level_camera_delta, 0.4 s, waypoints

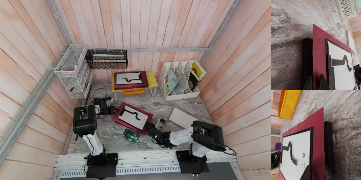R 114 846 333, -34 51 79, 56 79 -26, 22. L -135 843 451, 80 50 33, 59 -76 -27, 12. Camera 896, 1 78 63, 100 -2 0

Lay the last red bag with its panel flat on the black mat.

R498505500501498498497 L499512493495500495497
